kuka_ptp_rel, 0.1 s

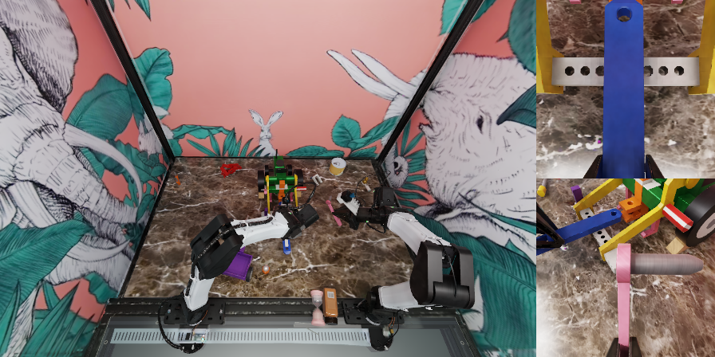R joints -7 83 48 -26 -51 -55, 325 -213 126, 40 73 -55, 88 -48 -1, 6. L joints -57 113 82 -43 -27 -56, 295 -13 65, 50 3 -86, 5 -100 -1, 28. Camera -118 71 880, 63 -2 -77, 0 -100 2

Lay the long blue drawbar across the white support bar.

R: PTP_REL {A1 0.32, A2 -0.01, A3 -0.04, A4 0.04, A5 -0.05, A6 0.00}
R: GRIP(0.0)
L: PTP_REL {A1 0.10, A2 -0.10, A3 0.01, A4 -0.15, A5 -0.14, A6 -0.05}
L: GRIP(0.0)
